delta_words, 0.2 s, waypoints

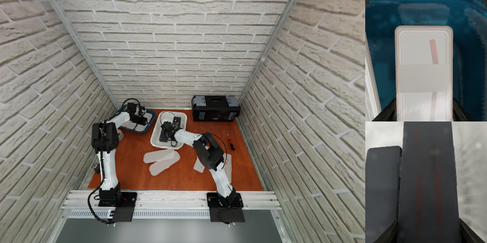R -59 751 477, 0 79 61, 99 9 -12, 70. L -339 758 606, 18 88 45, 95 -2 -33, 72. Camera 800, 1 78 63, 100 -1 0

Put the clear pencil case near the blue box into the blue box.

R right 1 tipaway 0 open 14 L down 3 near 1 tipnear 1 open 14
